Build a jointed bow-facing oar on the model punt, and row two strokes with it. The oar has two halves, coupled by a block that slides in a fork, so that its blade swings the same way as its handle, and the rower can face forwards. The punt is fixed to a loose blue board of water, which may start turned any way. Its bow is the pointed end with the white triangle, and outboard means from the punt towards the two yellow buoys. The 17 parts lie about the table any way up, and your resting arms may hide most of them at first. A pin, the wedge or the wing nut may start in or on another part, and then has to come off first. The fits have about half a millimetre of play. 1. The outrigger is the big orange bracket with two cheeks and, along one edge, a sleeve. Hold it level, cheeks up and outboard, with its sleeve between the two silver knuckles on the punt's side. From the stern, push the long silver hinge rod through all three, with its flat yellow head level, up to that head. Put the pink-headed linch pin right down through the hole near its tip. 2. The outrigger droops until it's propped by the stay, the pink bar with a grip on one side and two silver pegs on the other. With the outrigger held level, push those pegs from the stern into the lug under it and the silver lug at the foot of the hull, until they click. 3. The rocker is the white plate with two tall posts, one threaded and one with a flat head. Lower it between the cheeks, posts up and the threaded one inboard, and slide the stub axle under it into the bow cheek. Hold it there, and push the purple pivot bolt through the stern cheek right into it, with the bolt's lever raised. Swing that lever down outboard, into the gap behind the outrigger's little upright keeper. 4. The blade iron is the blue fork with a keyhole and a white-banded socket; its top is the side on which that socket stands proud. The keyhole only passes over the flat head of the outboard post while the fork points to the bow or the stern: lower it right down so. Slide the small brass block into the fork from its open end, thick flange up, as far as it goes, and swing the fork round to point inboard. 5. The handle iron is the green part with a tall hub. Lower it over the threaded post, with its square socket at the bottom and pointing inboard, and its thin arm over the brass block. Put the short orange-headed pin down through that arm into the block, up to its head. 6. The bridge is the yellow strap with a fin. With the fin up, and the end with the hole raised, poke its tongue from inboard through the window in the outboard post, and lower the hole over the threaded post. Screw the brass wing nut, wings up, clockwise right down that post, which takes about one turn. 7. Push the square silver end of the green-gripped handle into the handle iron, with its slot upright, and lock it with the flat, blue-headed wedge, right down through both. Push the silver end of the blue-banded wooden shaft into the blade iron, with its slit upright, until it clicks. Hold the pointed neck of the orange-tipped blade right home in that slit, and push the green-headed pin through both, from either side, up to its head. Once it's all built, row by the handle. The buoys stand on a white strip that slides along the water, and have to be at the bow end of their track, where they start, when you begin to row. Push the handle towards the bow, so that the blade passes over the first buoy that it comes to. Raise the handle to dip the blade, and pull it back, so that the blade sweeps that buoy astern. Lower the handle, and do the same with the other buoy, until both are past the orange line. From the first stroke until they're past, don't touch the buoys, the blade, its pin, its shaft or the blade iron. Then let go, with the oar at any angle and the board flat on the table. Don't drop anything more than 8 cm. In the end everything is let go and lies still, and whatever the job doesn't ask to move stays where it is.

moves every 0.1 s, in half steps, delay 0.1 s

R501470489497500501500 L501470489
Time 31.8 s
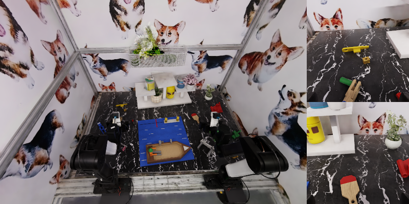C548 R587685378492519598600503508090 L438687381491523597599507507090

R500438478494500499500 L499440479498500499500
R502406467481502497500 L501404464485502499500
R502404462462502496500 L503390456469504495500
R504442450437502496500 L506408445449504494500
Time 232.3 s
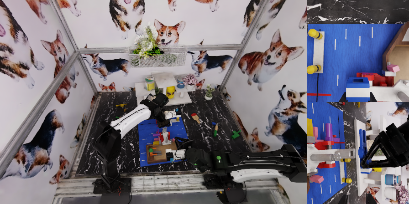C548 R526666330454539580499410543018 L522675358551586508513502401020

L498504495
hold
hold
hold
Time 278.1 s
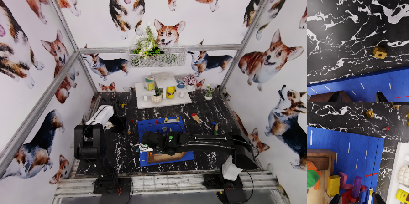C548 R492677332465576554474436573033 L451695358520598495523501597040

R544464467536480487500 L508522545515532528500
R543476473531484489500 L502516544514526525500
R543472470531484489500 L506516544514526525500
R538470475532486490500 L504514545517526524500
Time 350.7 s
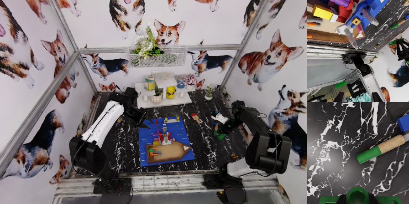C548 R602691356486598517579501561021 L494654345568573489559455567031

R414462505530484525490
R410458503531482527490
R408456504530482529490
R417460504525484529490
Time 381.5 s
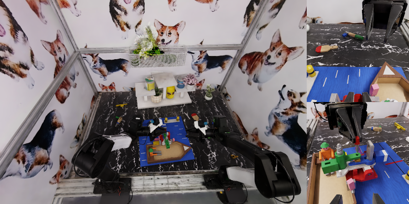C548 R544676345404524514515501599032 L516676349596522514514501401011

hold
L499506502
L499508502
L502510501
L502514501499498502490
L502514501
L502512501
L500512500
L500512500
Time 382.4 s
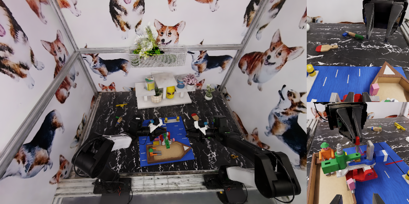C548 R544676345404524514515501599032 L516677349596523514515501401011

L500512500
L502512501
L502510501
L502508501
L500506500
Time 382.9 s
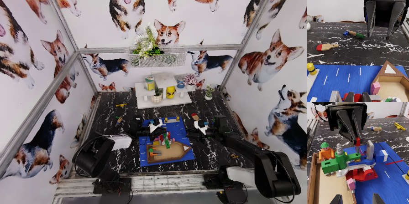C548 R544676345404524514515501599032 L516678349596523515516501401011

hold
hold
L500504500
L501506498500498500490
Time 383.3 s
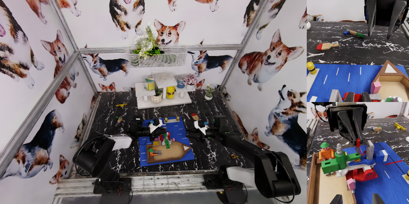C548 R544676345404524514515501599032 L516678349596523515516501401011

L501510498498496499490
L501510498
L502506501
L502504501
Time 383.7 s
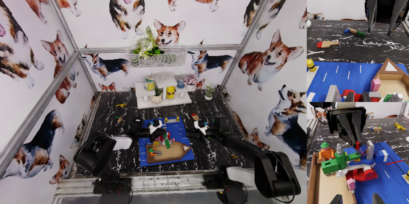C548 R544676345404524514515501599032 L516680349596523517517500401011

hold
hold
hold
hold
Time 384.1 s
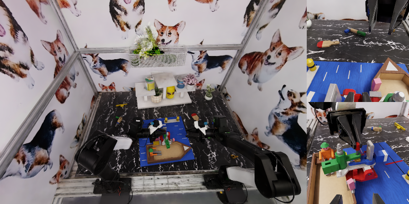C548 R544676345404524514515501599032 L516681349596523517517501402011

L501498503492498498490
L500500504486496497490
L498504504486496497490
L499508502490498497490
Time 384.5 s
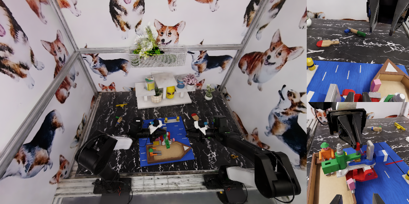C548 R544676345404524514515501599032 L516681349596523517519496402011

L499510502
L500512500
L500506500
hold
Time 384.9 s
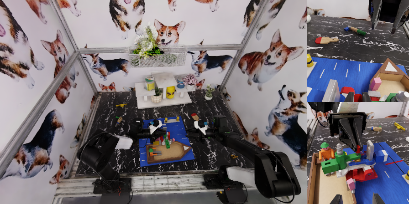C548 R544676345404524514515501599032 L516683349596523517519493402011

hold
hold
hold
hold
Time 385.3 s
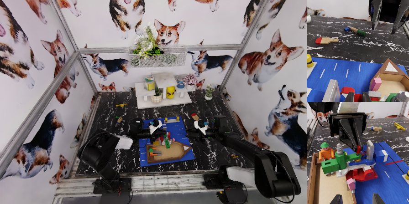C548 R544676345404524514515501599032 L516683349596522517519494402011

L499504497502500501490
L499510497504502502490
L499514497505500503490
L499516497507500504490
L499516497509500505490
L498520499508500506490
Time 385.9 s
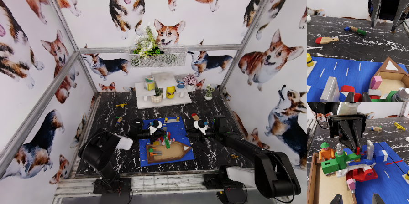C548 R544676345404524514515501599032 L516684349596522518519496402011

L498518499506500505490
L500514500
L500512500
L498512499
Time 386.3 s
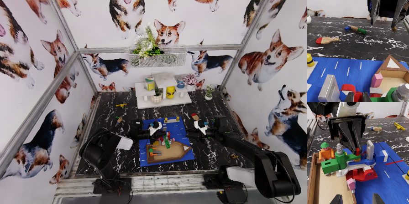C548 R544676345404524514515501599032 L516685349596522518519499402011

L498512499
L498512499
L498512499
L498512499
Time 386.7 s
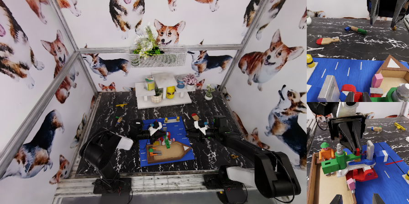C548 R544676345404524514515501599032 L516685349596522518518500402011

L498510499
L499510497
L499510497494500503490
L498510499494500503490
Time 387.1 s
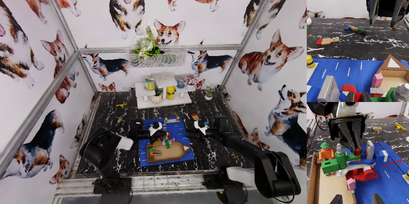C548 R544676345404524514515501599032 L516685349596522518518501402011

L498510499494500503490
L498510499494500503514
L499510497495500502512
L498508499495500502510
L499504497
L500506496
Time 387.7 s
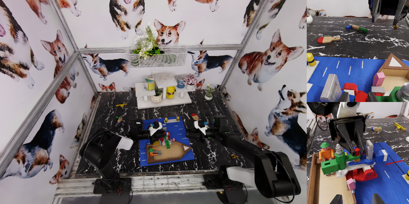C548 R544676345404524514515501599032 L516685350595523519519500402022

L499504497
L487502495
L474500493
L463496489
L455492488500500500500
L452488488496494503500
L455480490493490501500
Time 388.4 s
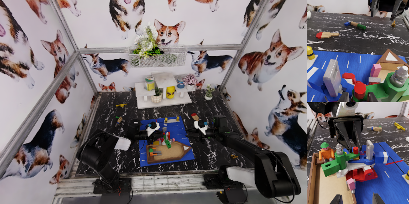C548 R544676345404524514515501599032 L509689347594529518521492403022

L467448498500490496500
L470434505504490493500
L474426507497486492500
L474422507493482492500
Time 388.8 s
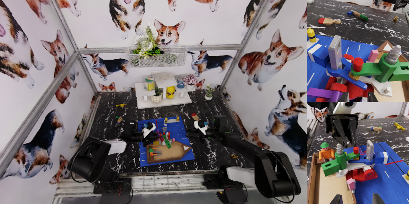C548 R544676345404524514515501599032 L504687346592532521527485405022

L480402508486476493494
L484386514480470494494
L485374528478466495500
L485374537473462495500
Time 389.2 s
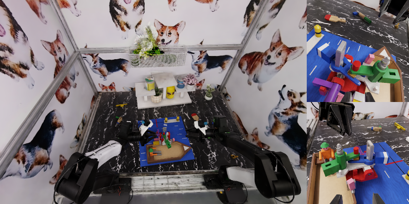C548 R544676345404524514515501599032 L501675346589536527538473412017

L473400551471460496500
L462416559469460495500
L451432572470458493500
L448442581472458492500
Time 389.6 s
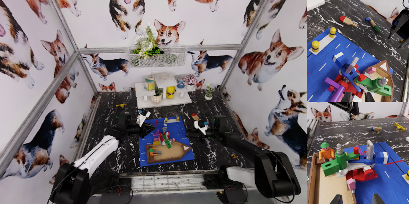C548 R544676345404524514515501599032 L496666353582544535554456428017

L447452585475458491500
L448454586479460493500
L447450588482460491500
L448446590486460493500
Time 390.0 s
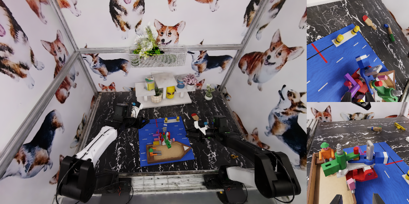C548 R544676345404524514515501599032 L487667364574554540567443453017

L447446592487458491500
L447446592489456492500
L445448593489456492500
L444448595489454492500
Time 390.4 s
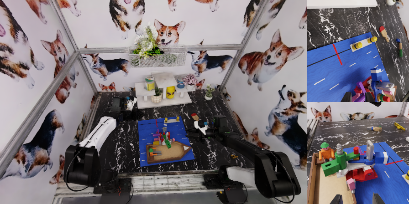C548 R544676345404524514515501599032 L480667375565561545574436478017

L440448597490454493500
L440448597490452493500
L438450596492452494500
L437450598491452495500
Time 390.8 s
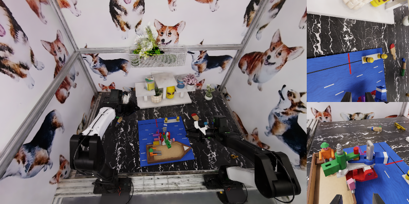C548 R544676345404524514515501599032 L471666387556568548575434505017

L437452598491450495500
L435452599492450494500
L434454596492448494500
L432456595494448495500
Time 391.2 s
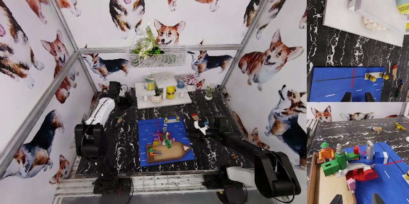C548 R544676345404524514515501599032 L463666399545574550571436531017

L432456595493446496500
L430456594495446497500
L428462593495444497500
L428468591495444497500
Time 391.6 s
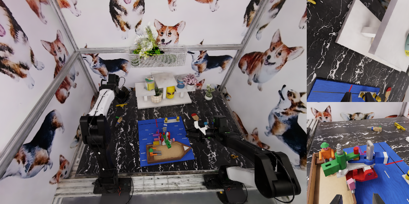C548 R544676345404524514515501599032 L455666412533580550560441554017

L430486585495444497500
L432500582495442497500
L441522566495442497500
L447536558496440498500
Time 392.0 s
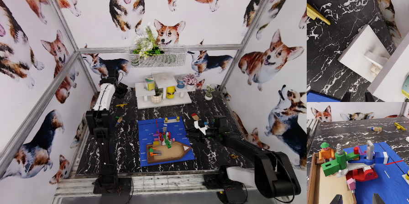C548 R544676345404524514515501599032 L447671423522585548544448573017

L457544543498440499500
L466544543504440500500
L477518540511456501500
L480524542512456502500
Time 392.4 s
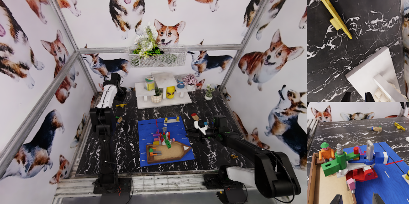C548 R544676345404524514515501599032 L442684423509591541523458588017

L488534545514452503500
L489524542516460504500
L488530544514460503500
L485524546517460502500
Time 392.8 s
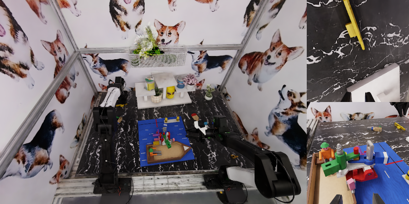C548 R544676345404524514515501599032 L442693423501593538509462592017

L484522548517460502500
L487510543519470503500
L488504544518474505500
L488496545518476505500
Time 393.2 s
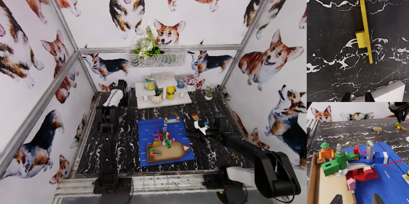C548 R544676345404524514515501599032 L441700424494593536496464593017

L487496547519478503500
L487492550519480503500
L488482548521482504500
L490476549521484504500
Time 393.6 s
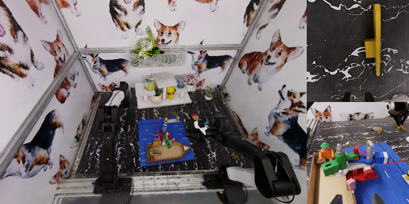C548 R544676345404524514515501599032 L440705425490594534488466593017

L492476545521484504500
L493480544519484503500
L492480541519486503500
L493474539519490503500
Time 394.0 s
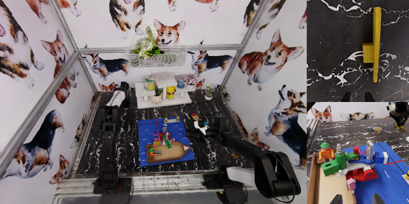C548 R544676345404524514515501599032 L440707427488594533484465592017

L494468537519492503500
L494464537519494503500
L494464537519496503500
L495468536519496503500
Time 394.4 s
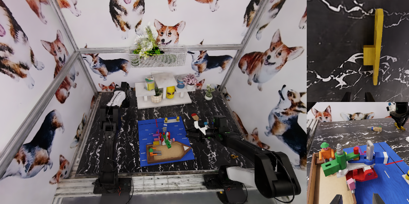C548 R544676345404524514515501599032 L439707427487593534482464592017

L495472531517498502500
L497480523513498500500
L498484517509498500500
L499486511506500501500
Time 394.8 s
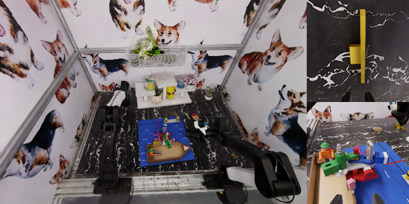C548 R544676345404524514515501599032 L439705430486591539481459589017

L500490504
hold
hold
L503500495
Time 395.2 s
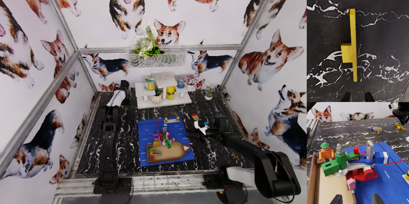C548 R544676345404524514515501599032 L439704432485590541481457588017

L501500494
L501500494
L500500496
L501496498
L501494498
